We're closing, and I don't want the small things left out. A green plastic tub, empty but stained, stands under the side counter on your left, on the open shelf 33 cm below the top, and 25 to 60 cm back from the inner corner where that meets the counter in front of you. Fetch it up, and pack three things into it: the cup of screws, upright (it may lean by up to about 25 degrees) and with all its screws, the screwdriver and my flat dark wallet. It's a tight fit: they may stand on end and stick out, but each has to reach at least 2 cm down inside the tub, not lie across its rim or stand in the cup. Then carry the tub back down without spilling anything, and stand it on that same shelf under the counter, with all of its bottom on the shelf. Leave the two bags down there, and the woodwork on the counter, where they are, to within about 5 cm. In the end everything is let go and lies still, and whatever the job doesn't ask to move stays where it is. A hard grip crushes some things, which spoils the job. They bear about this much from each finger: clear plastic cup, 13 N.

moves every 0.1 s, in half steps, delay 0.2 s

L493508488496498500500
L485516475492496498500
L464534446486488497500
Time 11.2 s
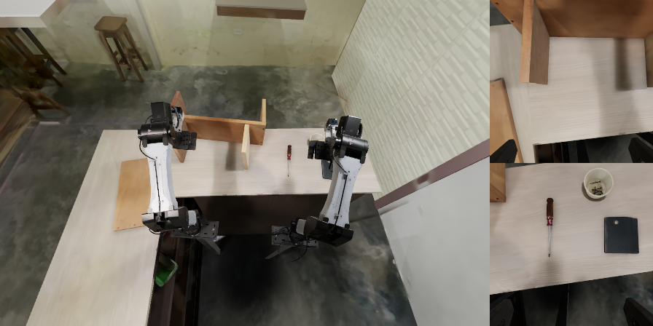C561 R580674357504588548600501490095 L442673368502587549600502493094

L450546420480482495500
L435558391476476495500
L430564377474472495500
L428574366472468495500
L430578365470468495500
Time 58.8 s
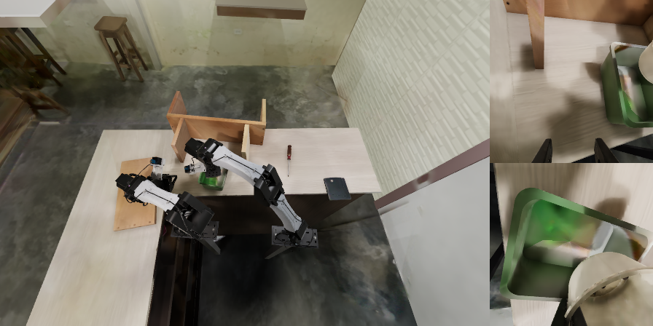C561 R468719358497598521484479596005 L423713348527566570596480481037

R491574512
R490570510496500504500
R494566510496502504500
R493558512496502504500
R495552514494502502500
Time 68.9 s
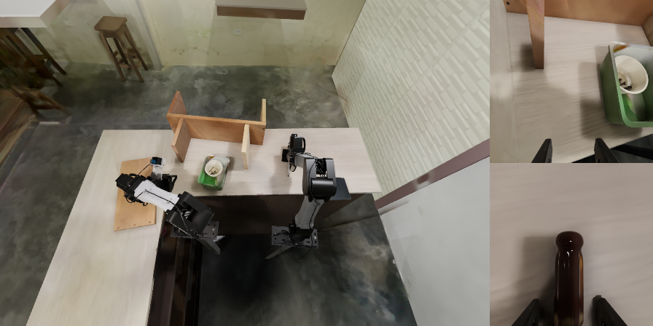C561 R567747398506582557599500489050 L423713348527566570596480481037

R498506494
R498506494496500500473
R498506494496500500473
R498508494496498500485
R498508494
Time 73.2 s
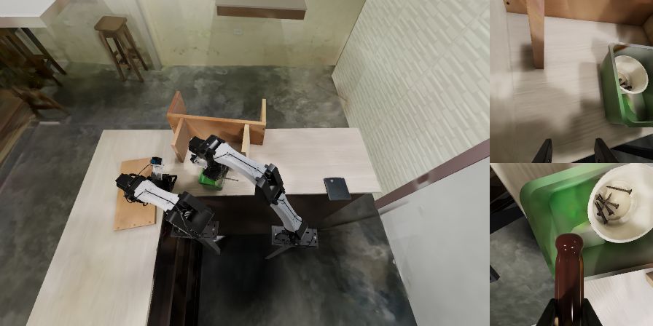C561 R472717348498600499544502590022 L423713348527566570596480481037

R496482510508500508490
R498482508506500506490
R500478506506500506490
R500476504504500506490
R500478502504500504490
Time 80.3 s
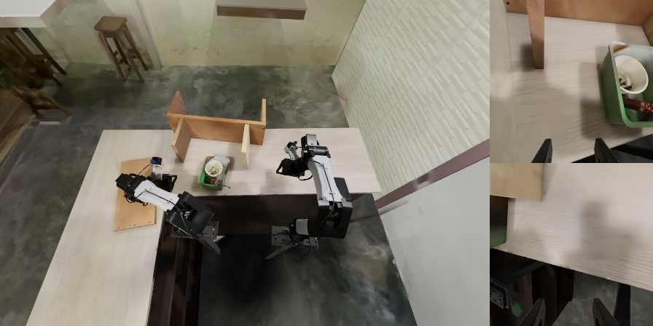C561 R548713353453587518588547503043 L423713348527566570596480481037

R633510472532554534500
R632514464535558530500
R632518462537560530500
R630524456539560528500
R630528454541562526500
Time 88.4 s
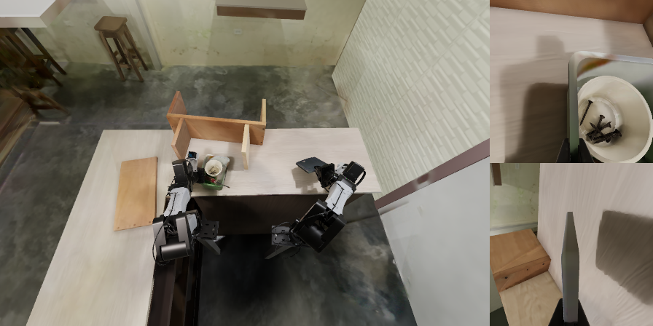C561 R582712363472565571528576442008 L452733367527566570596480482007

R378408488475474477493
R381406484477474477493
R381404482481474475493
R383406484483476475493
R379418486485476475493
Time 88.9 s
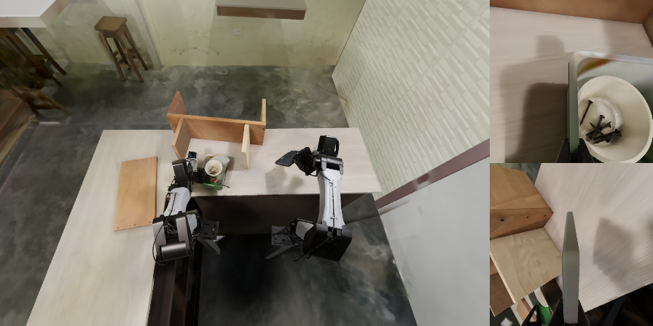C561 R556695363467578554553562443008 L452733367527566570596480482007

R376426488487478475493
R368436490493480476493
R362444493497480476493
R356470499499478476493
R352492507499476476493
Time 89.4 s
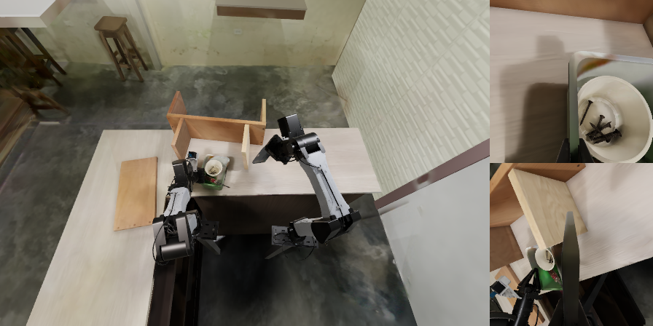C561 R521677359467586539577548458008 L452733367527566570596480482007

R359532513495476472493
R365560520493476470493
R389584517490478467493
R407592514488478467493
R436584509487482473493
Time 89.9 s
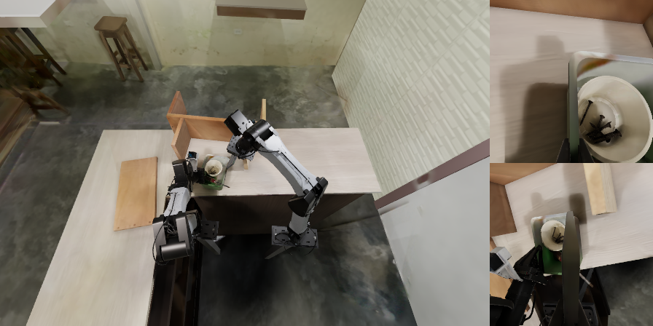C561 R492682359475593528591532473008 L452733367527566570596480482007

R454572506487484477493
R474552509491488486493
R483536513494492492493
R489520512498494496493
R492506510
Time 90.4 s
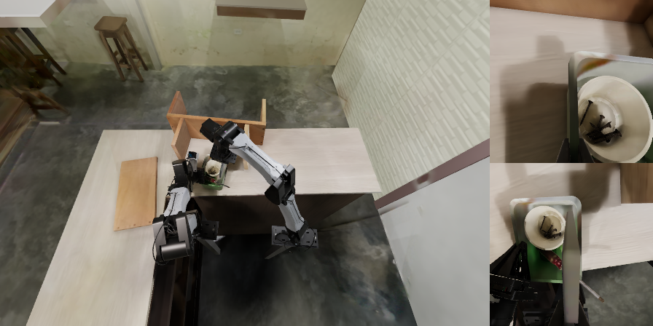C561 R480700360490598515597513479008 L452733367527566570596480482007

R494502510
R494500510
R494502510
R494502510
R494502508
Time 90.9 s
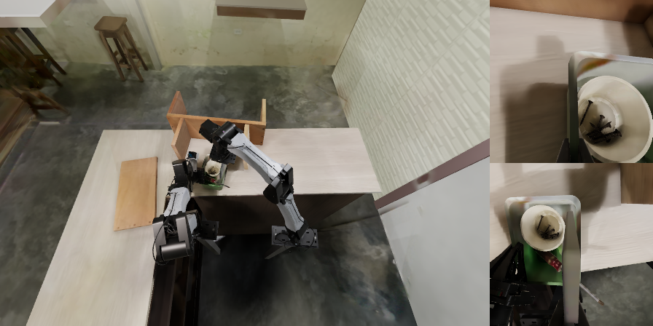C561 R480700360490598515597513480008 L452733367527566570596480482007

R496504506
R498502504
hold
hold
hold
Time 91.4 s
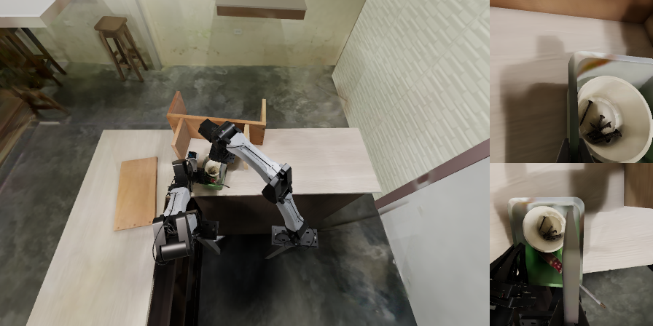C561 R479701361490598515597513482008 L452733367527566570596480482007

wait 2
R498510500496500500493
R496520500494498502493
R496530502490498500493
R494538502488496499493
R498542504486498497493
R500542504486498497493
R506530500486498497493
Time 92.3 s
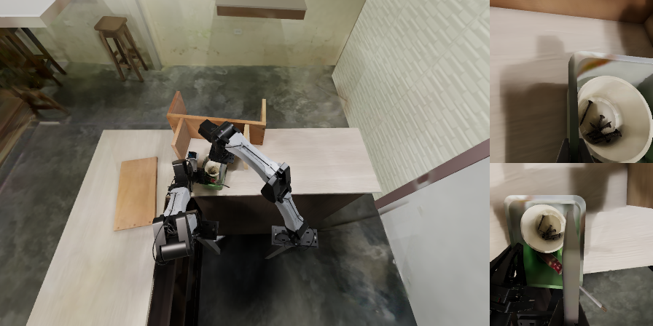C561 R479705361491599511598511483008 L452733367527566570596480482007

R512520499488498497493
R514512497490498500493
R512508497492500500493
R508514496492500502493
R504522496490500502493
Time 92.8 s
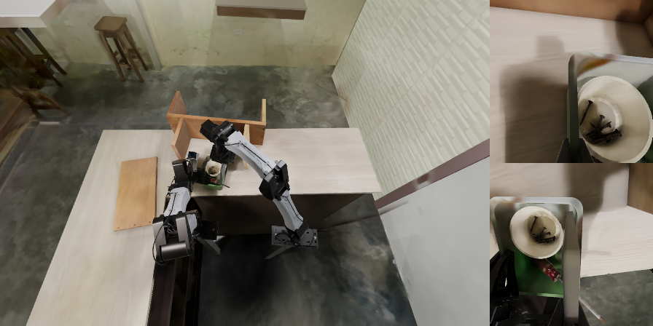C561 R480708363492599507598509483008 L452733367527566570596480482007

R502530498490500502493
R500530502492500502493
R496536502
R494540502
R494542502
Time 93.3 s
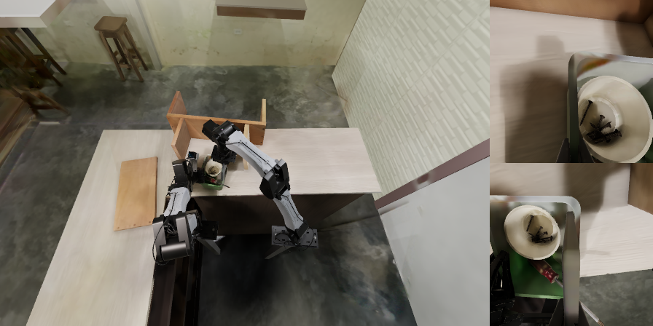C561 R480711363492600504598509483008 L452733367527566570596480482007

R494544502
R494544500
R494544498
R496540494
R500534492498500498493
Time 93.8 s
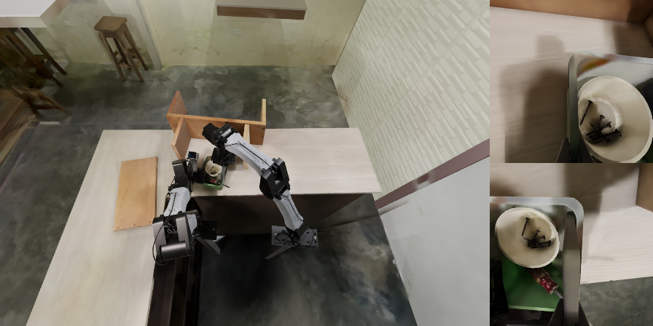C561 R479718363492600502598508483008 L452733367527566570596480482007

R502520492
R504506496
R506504494
R508504494
R508504492
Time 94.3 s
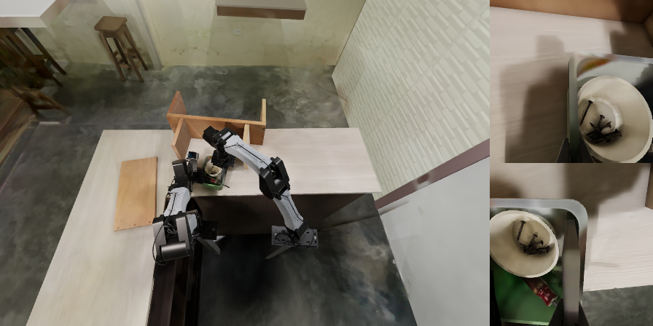C561 R479722363492600502598508483008 L452733367527566570596480482007

R508504492
R508504494
R506498496
R506496496
R506494496
R506496496
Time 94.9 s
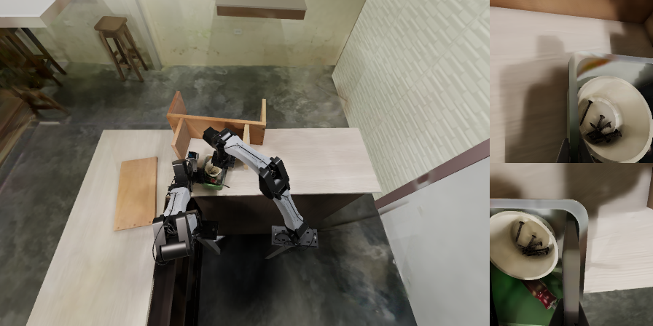C561 R479723363492600501598508483008 L452733367527566570596480482007

R506496496
R504496496
R504496498
R504496498
R504496498
R504496498
R504496498
R502496498
hold
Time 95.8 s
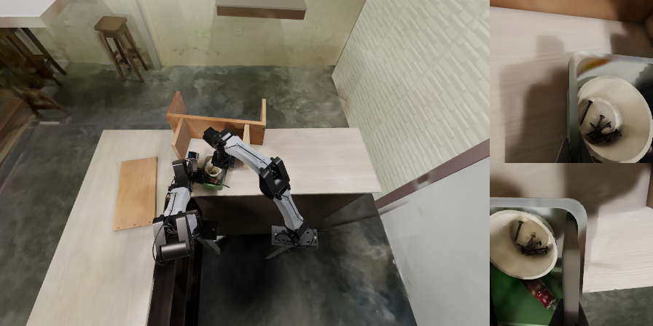C561 R479723363492600501598508483008 L452733367527566570596480482007

hold
R502496502
R500496504
R500498504
R500498504
R500496502500502502514
R500496502500502500508
R500494500500500500516
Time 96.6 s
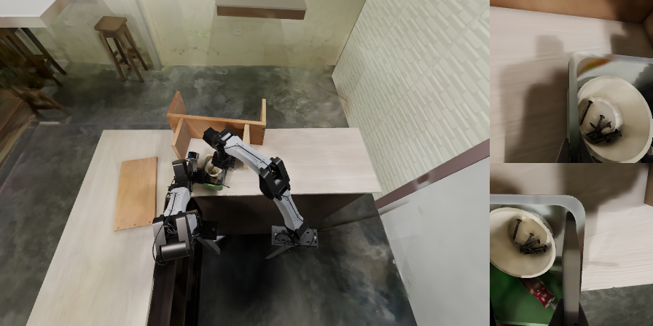C561 R480723362493600501598507482009 L452733367527566570596480482007

R492492500500498504508
R494486498498498504506
R496480494496498502500
R496458494
R498444494496500502500
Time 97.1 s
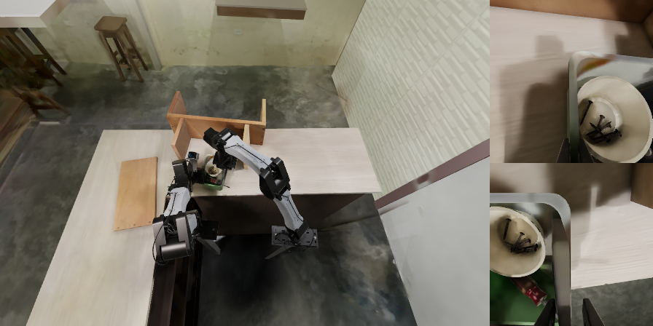C561 R482722361497600500598503481025 L452733367527566570596480482007

R506436502498504504500
R512442509500508506500
R550458508502516506500
R582460512504524506500
R618450506510532508500 L502494490494500498493
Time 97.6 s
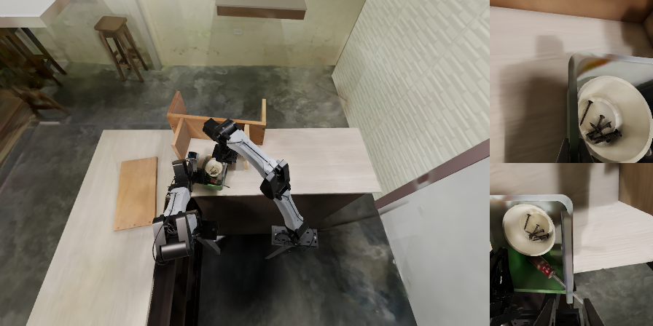C561 R483707362493600504598507480025 L452733367527566570596480482007

R626434506515534513500 L505488480488502497493
R630442496517534515500 L497470476488500497493
R628452494517534513500 L489454473490500496493
R627468488518532511500 L454442466496490496493
R623470490520532511500 L424430462504480496493
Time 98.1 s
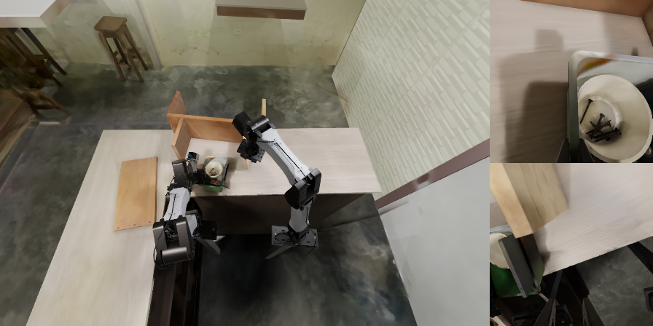C561 R515693358494599512589511456025 L452732363527571565596478484007

R611476489522530511500 L392416461514464499493
R598478493522528511500 L378402462522458501493
R576486496520520509500 L366398458528448507493
R562492503518516507500 L360400451527442511493
R540500510514510507500 L365412438525436515493
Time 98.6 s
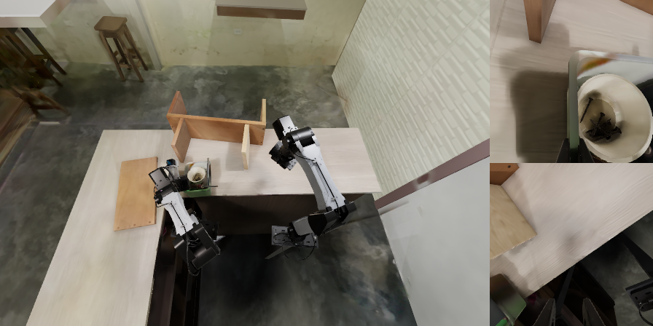C561 R541685351494597524575520437025 L431727350507575566595476518007

R525504515512506505500 L365420428523432519493
R505506522508500504500 L372428414521430523493
R493508526506494504500 L376430404519428527493
R489508529504494504500 L385432390515426531493
R487508529504494504500 L390432381512424533493
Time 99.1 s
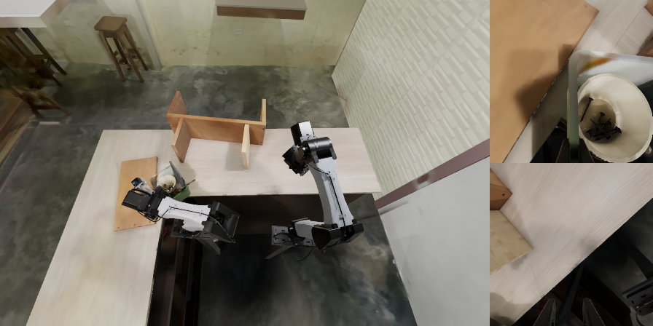C561 R550683348496595531568525431025 L405722330469574559570476567007

R487508529504494504500 L398436365508422532493
R487508529504494504500 L403440351502418532493
R487510525504494504500 L420442338498416532493
R489510520502494504500 L432444331494414532493
R491506512 L452446326493412530493
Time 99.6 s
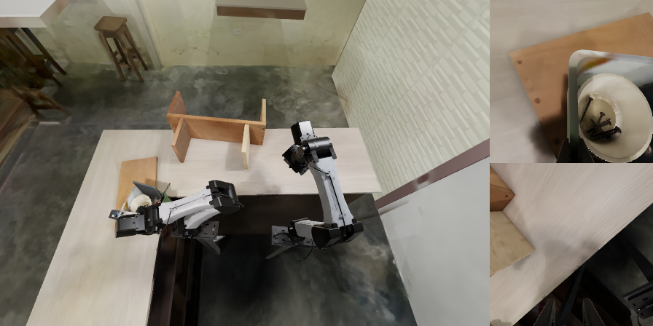C561 R550684350496595532569526432025 L391721299437572528516477596007

R494500506 L470450324491412528493
R496500500 L492452327489410525493
L510452330485410525493
L528450337483408525493
L542446342479408525493
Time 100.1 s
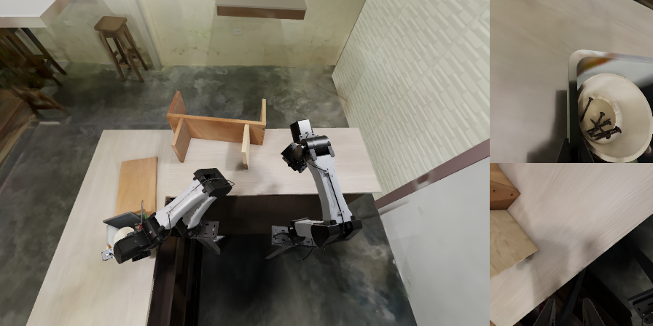C561 R549685352493594533570528434025 L393723268434574486457479588007

L557444351477406525493
L569442355473406525493
L583440364471404523493
L590436370467404522493
L598436378465404520493
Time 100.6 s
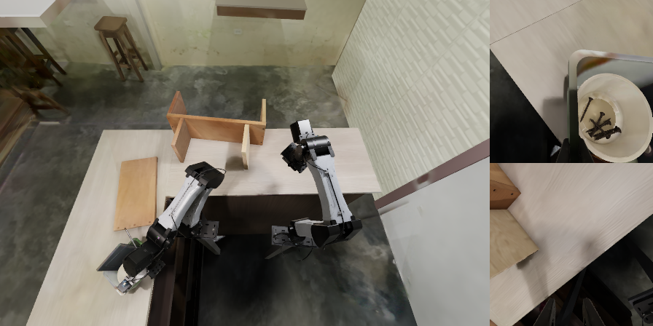C561 R549685352493594533570528434025 L408726248454575453417482553007

L604436383463402520493
L607440389461402520493
L609442391457400518493
L611448397453400518493
L611452399449398518493
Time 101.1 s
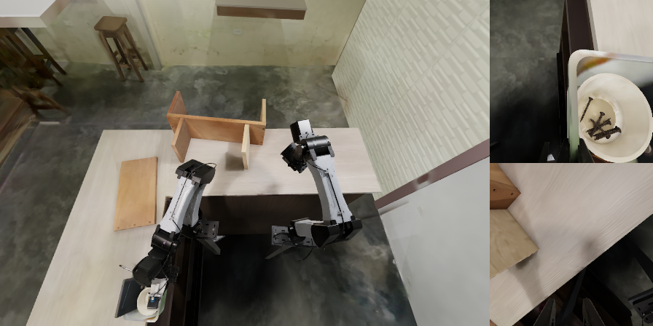C561 R549685352493594533570528434025 L431728234492574433401486497007

L609466403443398517493
L605478405439398517493
L592510410437402517493
L582532414435406515493
L562562419439422513493
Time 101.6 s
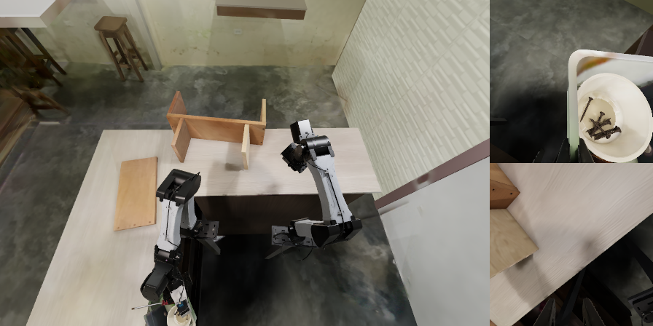C561 R549685352493594532570528434025 L452738225534571438419489443007

L544580422443436509493
L524584419448458508493
L508580410452474506493
L495556398452490504493
L487540393456500504493
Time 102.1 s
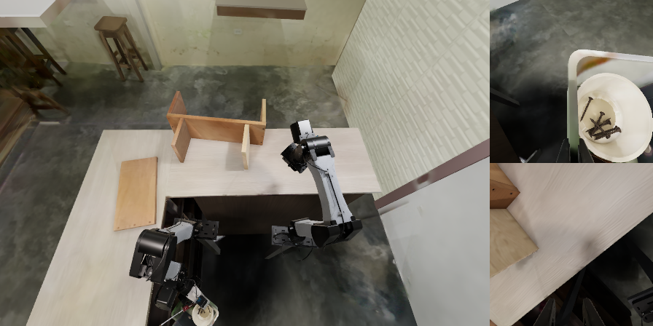C561 R549685351493594532570528434025 L463772226557570457445494416007

L488520409462502502493
L491510428470504501493
L495492440472502501493
L497482446474500501493
L496474448474498503493
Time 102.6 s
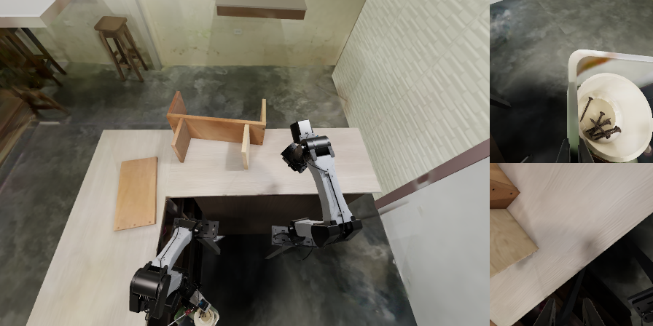C561 R549685351493594532570528434025 L461784221556569454444490418007

L496472448474498503493
L496474450474498503493
L496474452474498503493
L498476456476498503493
L500480466480498501493
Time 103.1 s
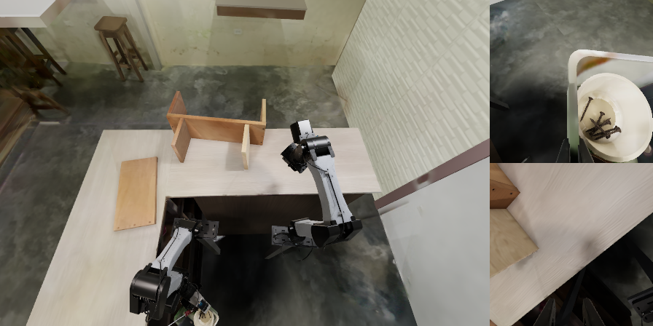C561 R549685351493594532570528434025 L461784219556568452443488418007

L501486478486498499493
L501490488492498500493
L502494494
L502496500
hold
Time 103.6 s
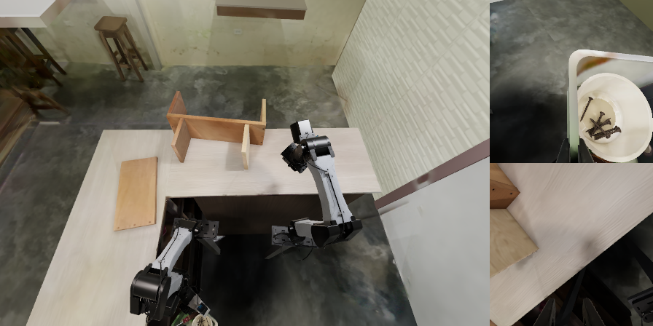C561 R549685351493594532570528434025 L461781214555564446444480419007

hold
hold
hold
hold
L485504481496514500493
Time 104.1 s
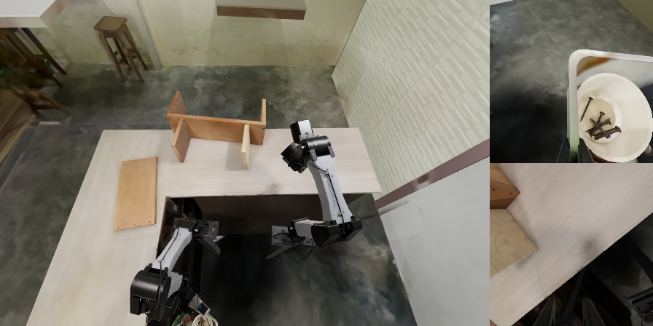C561 R549685351493594532570528434025 L461781214556563446444480419007

L468508460492528502493
L444520447492548502493
L421530440496566502493
L401530441496580504493
L388526445498588504493
L378520452496592504493
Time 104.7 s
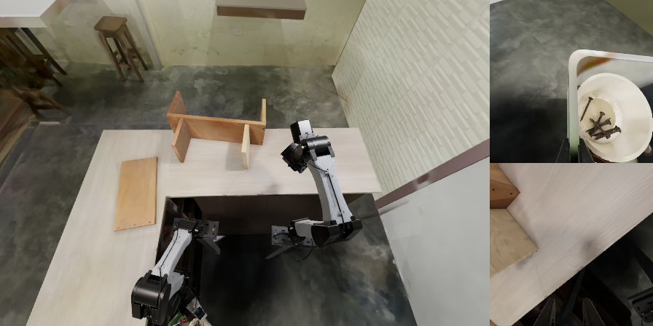C561 R549685351493594532570528434025 L456785209546562437431481431007

L374516460496594506493
L373514470496596506493
L373512480498596506493
L374510488496596508493
L376512496496596508493
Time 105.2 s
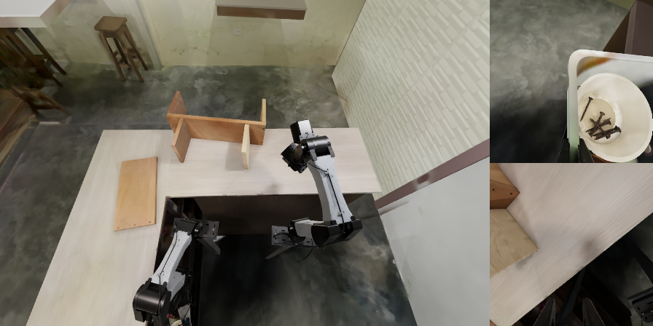C561 R549685351493594532570528434025 L440792203512564424406482470007

L379526510496596510493
L383540522496596510493
L390560545498596510493
L393570561500596510493
L396564575504596510493
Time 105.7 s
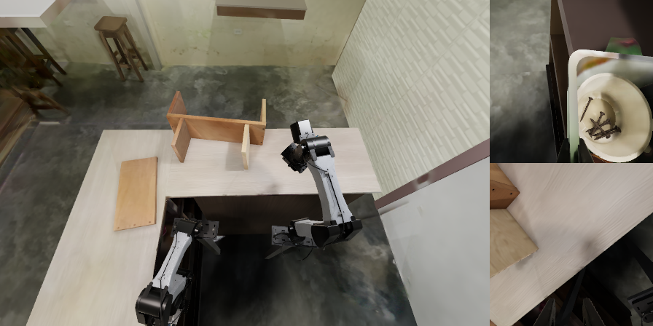C561 R549685351493594532570528434025 L421800203471565430404482523007

L402554581507598512493
L408534580509596514493
L414524580513596515493
L424516575515590515493
L431506569515586517493
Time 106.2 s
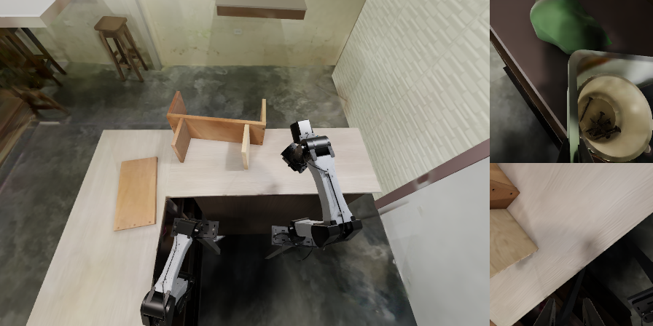C561 R549685351493594532570528434025 L408811210442566452426482565007

L436492547513572519493
L437478527509562518493
L433474517507548518493
L427474515507538518493
L423478520509534518493
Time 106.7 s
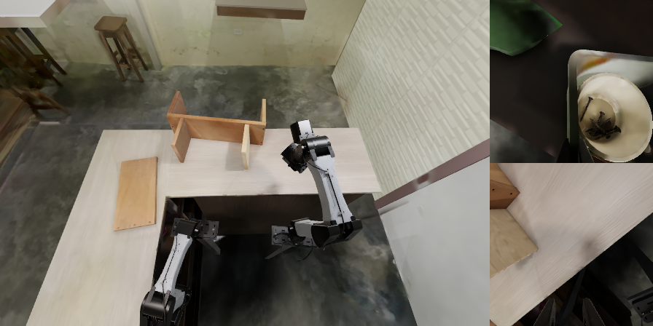C561 R549685351493594532570528434025 L401815211431568475451482585007

L423480524509532516493
L439488525509526514493
L455494528511520513493
L468502533514516511493
L474508535514514511493
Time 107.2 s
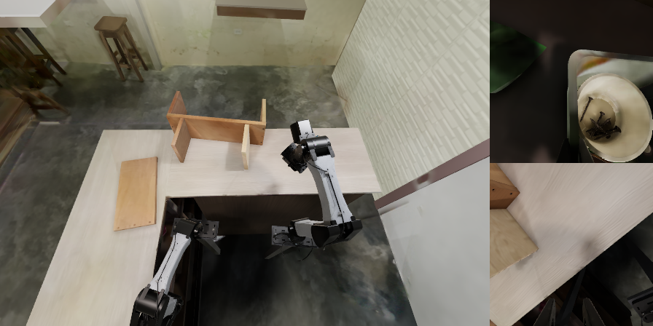C561 R549685351493594532570528434025 L391814208428567482463485592007

L480508539514512511493
L482508543516512511493
L484508543516512511493
L484508543516512511493
L484508543514512511493
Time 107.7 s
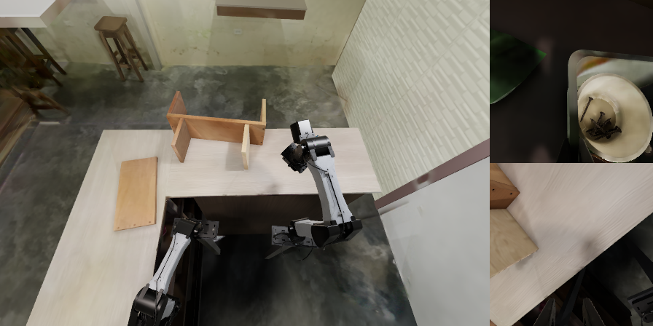C561 R549685351493594532570528434025 L390814207428567483464485592007

L484506543514510511493
L486506543514510511493
L488502537512510509493
L493500528510506506493
L495500522510504506493
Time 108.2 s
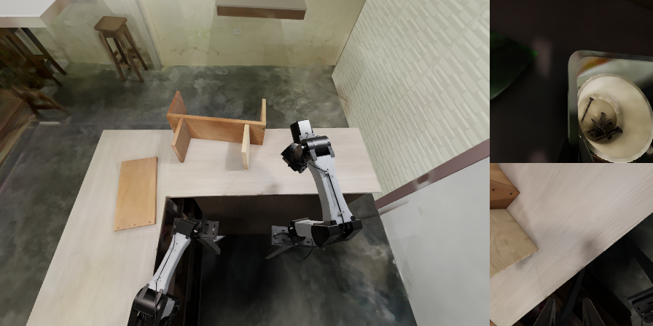C561 R549685351493594532570528434025 L388815209426566486467483593007

L497500516508502504493
L499500512
L502500506
hold
hold
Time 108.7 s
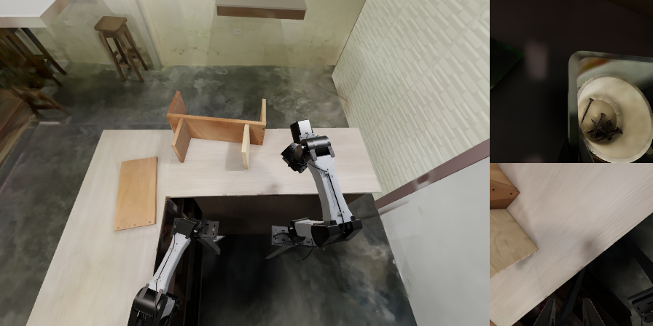C561 R549685351493594532570528434025 L387815212424564490470479593007

L502500496
L502500496
L502500496
L502500496
L502500496
L502500496
L502500496
L502500496
L500498496
hold
L500500496498500498529
L500500496498500498529
L500500496498500498522
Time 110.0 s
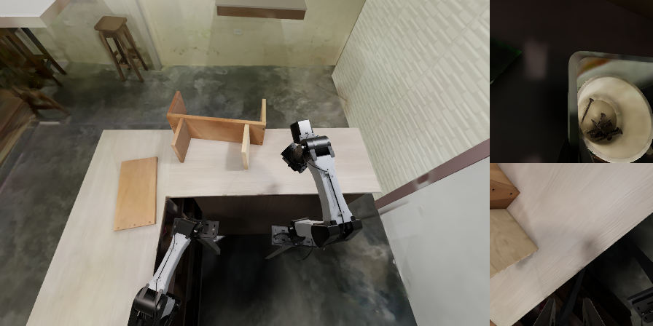C561 R549685351493594532570528434025 L387815213424564491470477593010

L500500494
L500500494
L500498494
L502490494
L504482494
L508472496496498500500
L506460490
L505448480492498502500
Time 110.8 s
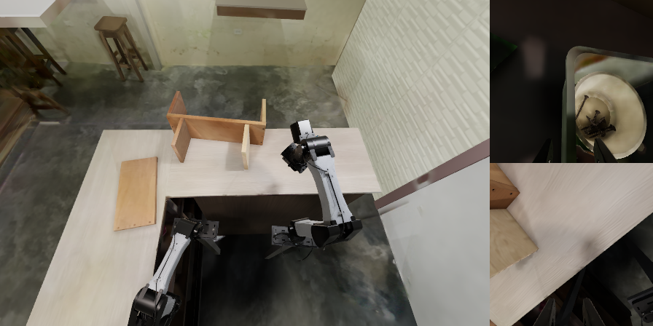C561 R549685351493594532570528434025 L388816215424565493469475592035

L506444468490496502500
L515448471490494502500
L523456479494492502500
L535466488498490500500
L543470490500486500500
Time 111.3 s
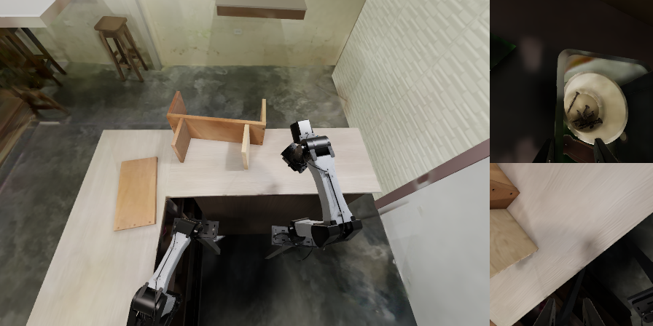C561 R549685351493594532570528434025 L391810217425566492467473591035

L549472488500484500500
L551474490500484498500
L543476486498486500500
L535476482496488500500
L519478477494494500500
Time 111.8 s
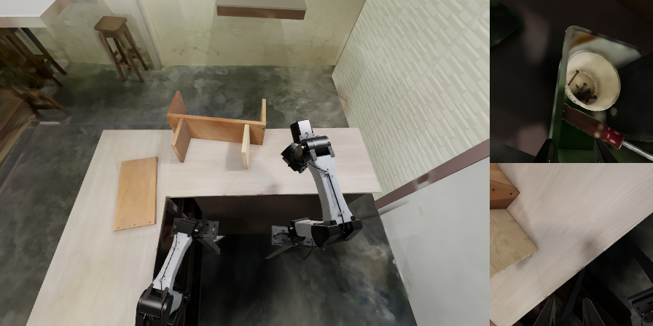C561 R549685351493594532570528434025 L401809221427568490458468585035

L507478474492498500500
L499478474490500502500
L499480476490500502500
L499482476492500500500
L499482476492500500500
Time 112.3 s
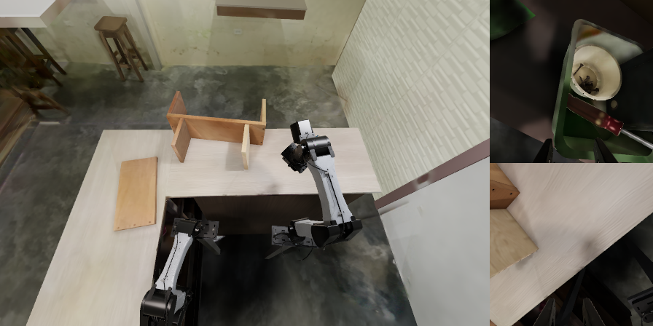C561 R549685351493594532570528434025 L404808221428568488455467583035

L499484478492500500500
L501490486494500500500
L502498494
hold
hold
hold
